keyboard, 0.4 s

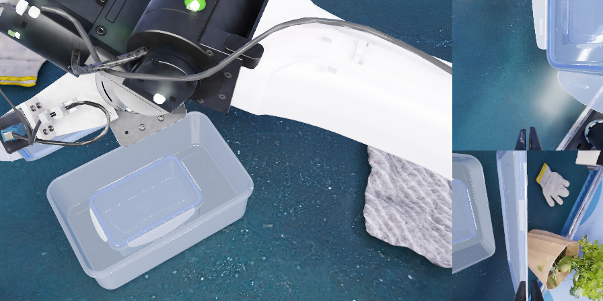R -107 452 344, -31 77 56, -41 -64 65, 1. L -306 549 339, 30 94 16, 50 -1 -87, 0. Camera 731, 0 86 50, 100 0 0

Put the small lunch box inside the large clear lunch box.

R> d1 f10 w1 x1
